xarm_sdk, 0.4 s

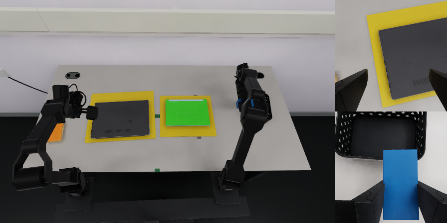R 416 -494 124, -4 -41 -91, -100 10 0, 40. L 332 336 191, 51 -9 -86, -16 -99 1, 80. Camera -143 -39 1000, 50 -3 -86, -2 -100 2
right.set_servo_cartesian([415.7, -493.9, 124.2, -179.7, -24.0, -95.8])
right.set_gripper_position(425)
left.set_servo_cartesian([332.1, 336.1, 191.3, 179.5, -31.1, -8.8])
left.set_gripper_position(850)

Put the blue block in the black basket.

right.set_servo_cartesian([415.3, -511.7, 124.9, -179.7, -23.9, -102.6])
right.set_gripper_position(270)
left.set_servo_cartesian([332.1, 336.1, 191.2, 179.5, -31.0, -8.7])
